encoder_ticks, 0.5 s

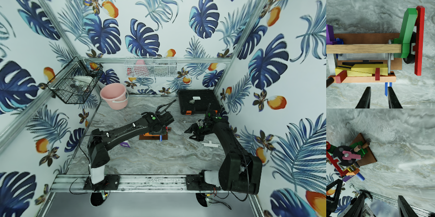R joints -7 81 59 -62 -38 26, 261 -234 137, 14 61 -78, -48 -65 -59, 50. L joints -50 115 104 -66 -18 -54, 286 -28 144, 36 0 -93, 1 -100 1, 25. Camera -56 -61 808, 63 0 -78, 0 -100 0
1966,2974,2714,1348,1618,2348,50,1481,3357,3231,1302,1849,1437,25

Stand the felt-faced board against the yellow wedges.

1943,2961,2713,1335,1803,2572,46,1478,3338,3226,1291,1848,1435,26
